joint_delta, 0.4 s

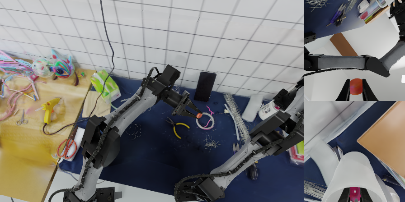R joints -53 142 139 -74 0 0, 318 -652 99, 13 -18 -98, -80 -60 0, 16. L joints -43 129 114 -44 73 -85, 262 -227 218, -53 -81 -25, 58 -57 58, 20. Camera 24 -33 819, 46 -4 -89, -8 -100 0

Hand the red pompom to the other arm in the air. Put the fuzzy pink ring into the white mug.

R501493499503499501513 L498522510526519479497
